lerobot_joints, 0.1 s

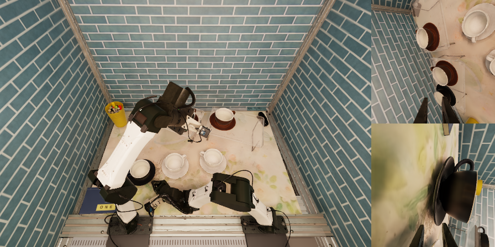R joints 78 129 64 38 25 -78, 183 214 34, 58 70 -40, 26 31 91, 26. L joints -44 101 138 -81 -2 87, 297 32 409, 55 -46 -70, -54 44 -72, 18. Camera -132 57 892, 65 -1 -76, -1 -100 0
{"right_j1.pos": 78.2, "right_j2.pos": 128.7, "right_j3.pos": 63.7, "right_j4.pos": 38.2, "right_j5.pos": 25.2, "right_j6.pos": -78.3, "right_grip.pos": 27, "left_j1.pos": -43.5, "left_j2.pos": 101.2, "left_j3.pos": 137.9, "left_j4.pos": -81.3, "left_j5.pos": -2.4, "left_j6.pos": 86.9, "left_grip.pos": 18}

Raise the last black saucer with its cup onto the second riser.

{"right_j1.pos": 77.9, "right_j2.pos": 129.6, "right_j3.pos": 65.0, "right_j4.pos": 37.6, "right_j5.pos": 25.1, "right_j6.pos": -78.3, "right_grip.pos": 27, "left_j1.pos": -43.5, "left_j2.pos": 101.2, "left_j3.pos": 137.9, "left_j4.pos": -81.3, "left_j5.pos": -2.4, "left_j6.pos": 86.9, "left_grip.pos": 19}
